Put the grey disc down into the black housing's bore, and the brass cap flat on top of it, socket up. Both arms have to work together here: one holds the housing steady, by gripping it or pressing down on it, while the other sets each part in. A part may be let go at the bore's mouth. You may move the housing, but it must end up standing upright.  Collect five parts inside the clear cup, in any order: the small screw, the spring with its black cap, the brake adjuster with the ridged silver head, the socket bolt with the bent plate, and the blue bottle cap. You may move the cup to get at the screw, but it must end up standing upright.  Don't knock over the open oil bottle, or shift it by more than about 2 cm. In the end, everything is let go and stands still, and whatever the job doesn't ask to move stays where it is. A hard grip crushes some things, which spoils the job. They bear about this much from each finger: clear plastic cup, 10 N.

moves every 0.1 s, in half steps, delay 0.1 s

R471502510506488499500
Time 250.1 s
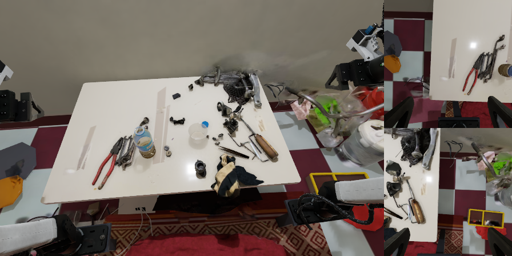C556 R613595355495589546599500512094 L393596328496589545599499511094

R442504520512474501500
R442504520512474501500
R438508522516468501500
R434512523518460502500
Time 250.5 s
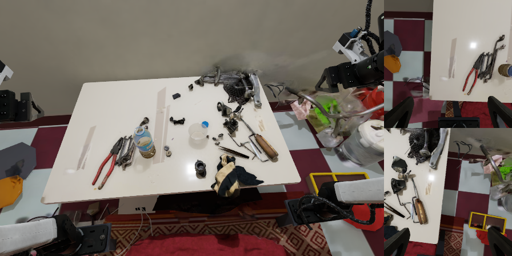C556 R607598357491589545598500520094 L393596328496589545599499511094

R417524523518450502500
R411526524518446504500
R432512520518458504500
R431510518517456506500
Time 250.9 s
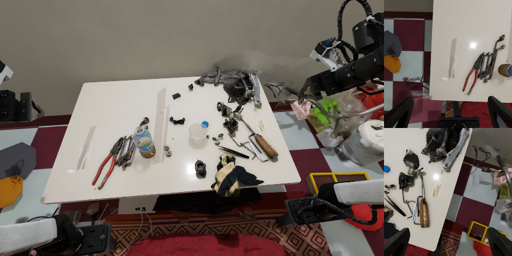C556 R598605359483588544592499538094 L393596328496589545599499511094

R424514519517454506500
R430514514513458507500
R423520514511456506500
R421526518511454506495
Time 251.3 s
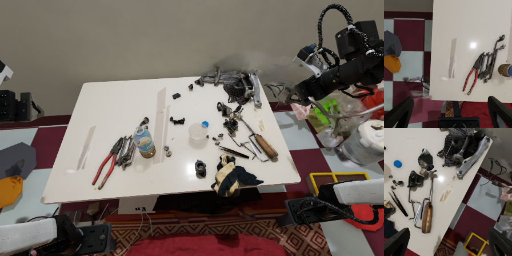C556 R588610361473586543582498557094 L393596328496589545599499511094

R425528517509458506500
R421534514507456508492
R419532515509454508495
R426528513509458508500
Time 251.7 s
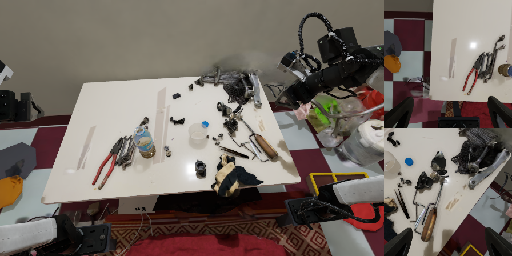C556 R579616363464585538570497571087 L393596328496589545599499511094

R422534512507456508494
R418536511506454509495
R425530508506458509500
R421534506504456509494
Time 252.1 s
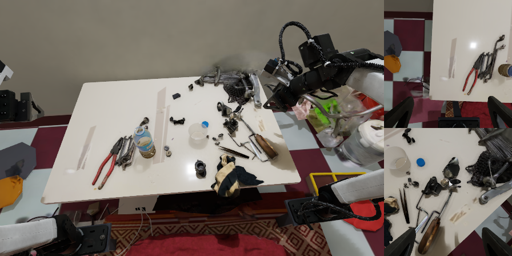C556 R570621365458585533558497582081 L393596328496589545599499511094

R417536505504452509495
R426530503504458509500
R421532504502454509493
R417528505504452511495
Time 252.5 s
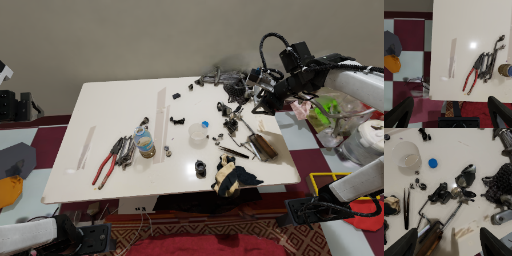C556 R560630365452585521539499592074 L393596328496589545599499511094

R425518504504458511500
R419516507506454511493
R414514508505450513495
R425506508505456513500
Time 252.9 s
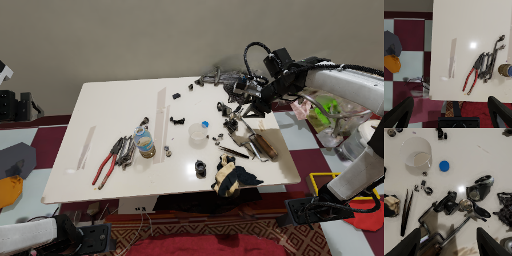C556 R552637365449585512524501597068 L393596328496589545599499511094

R424518502501454513494
R422520500499450512495
R435510498499458512500
R433518490496456511494
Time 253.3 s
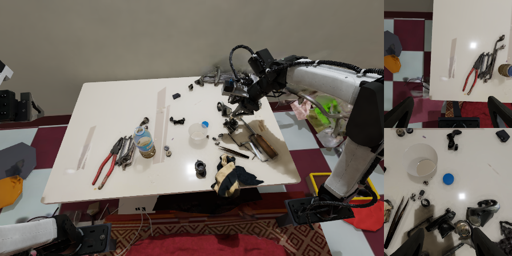C556 R540642370445583502501499600060 L393596328496589545599499511094

R431522487492454509495
R419528497492450509492
R422534491490450508494
R443528480487458505500
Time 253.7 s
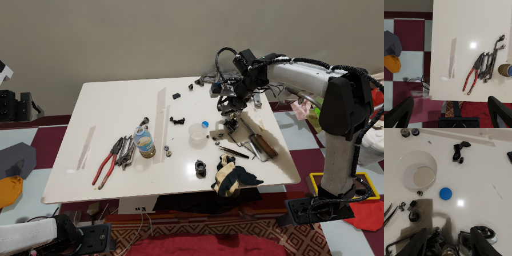C556 R530647374443582492481496598051 L393596328496589545599499511094

R459526473487468505495
R467522471487476505495
R469522471487482505500
R469520473487484505500
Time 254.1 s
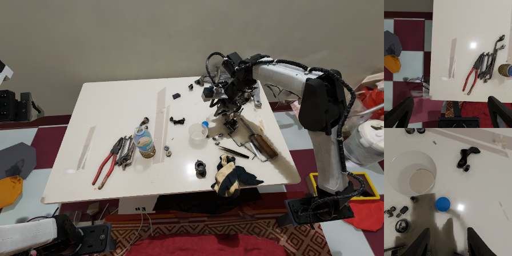C556 R524653375445582484468497595045 L393596328496589545599499511094

R473518474487486505500
R475514474487488503500
R477512475487488503500
R477512475487490503500
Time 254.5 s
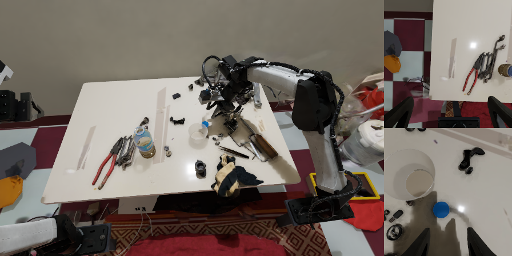C556 R521656375445582482465497594045 L393596328496589545599499511094

R479514475487490503500
R481512473487490503500
R483506474487492503500
R485502472487492503500
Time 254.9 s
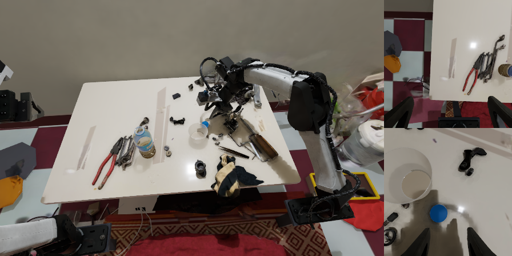C556 R520658376446582481463497593045 L393596328496589545599499511094

R487500473487492503500
R489500473487494503500
R490502471487494503500
R490502471487494503500
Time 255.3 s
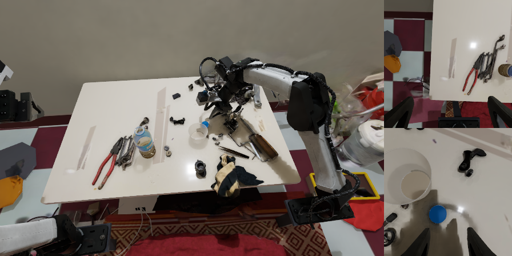C556 R519658376446582481462497593045 L393596328496589545599499511094

R491502476487494503500
R494502482491496502500
R498498491
R501496496
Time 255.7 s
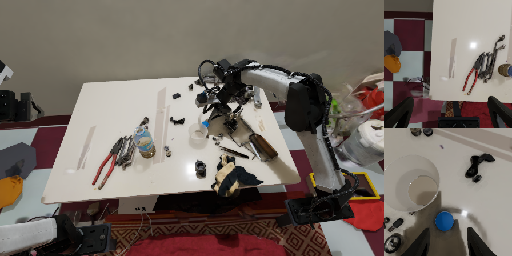C556 R518658372445580475460501592045 L393596328496589545599499511094

hold
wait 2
R502512498
R501526496
R501540494
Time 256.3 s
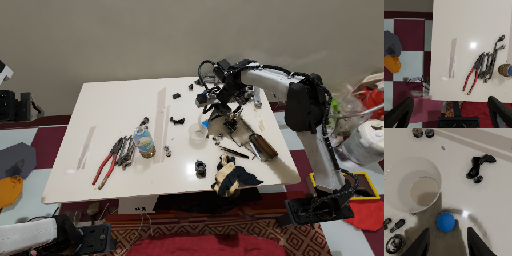C556 R518658372445579474460502592045 L393596328496589545599499511094

R497538497
R493526503505500503500
R489520506507500504500
R486518507507502504500
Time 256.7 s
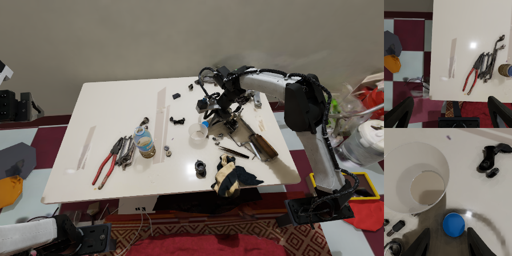C556 R519664369446579472460505591045 L393596328496589545599499511094

R487522505505502503500
R487522503
R489518506
R492522507
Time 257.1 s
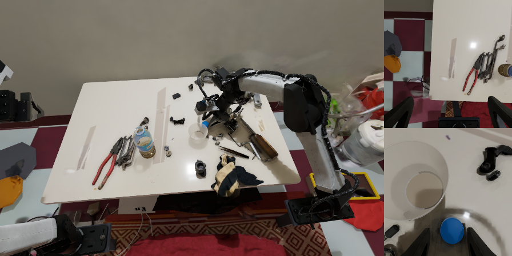C556 R517666369445579473459503591045 L393596328496589545599499511094

R495524505
R497522505
R497522503
R497520503
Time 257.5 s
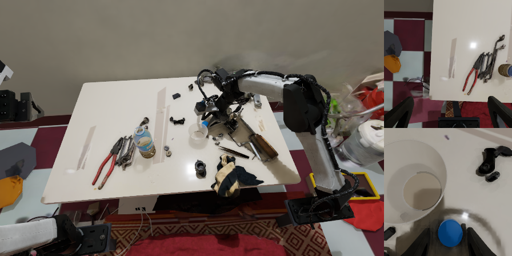C556 R517667370445579474458501591045 L393596328496589545599499511094

R499520504
R500520502498504498495
R500520502498504498495
R500518502498504498490
R500514502500502498490
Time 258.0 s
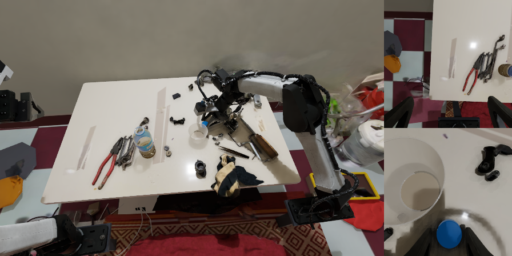C556 R516668370445579474459501591039 L393596328496589545599499511094

R500506502500502500490
R500502502502500500490
R500500502502500500490
R502500500500500498490
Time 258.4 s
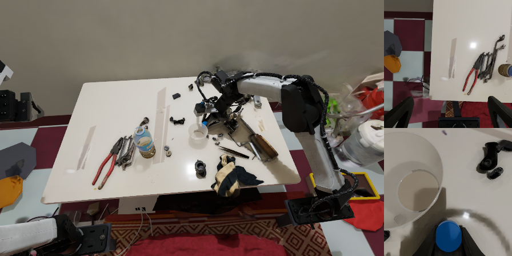C556 R516669370445579474460502592029 L393596328496589545599499511094

R502500500500500498495
R502500500500500498495
R502498500500500498495
R500496502502500500505
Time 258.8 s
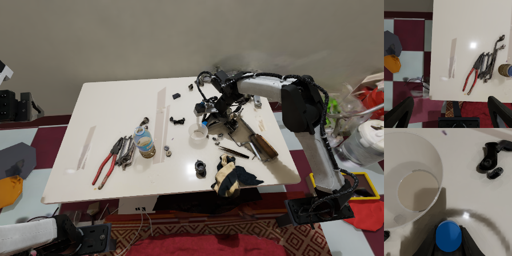C556 R516669370444579474460502592029 L393596328496589545599499511094

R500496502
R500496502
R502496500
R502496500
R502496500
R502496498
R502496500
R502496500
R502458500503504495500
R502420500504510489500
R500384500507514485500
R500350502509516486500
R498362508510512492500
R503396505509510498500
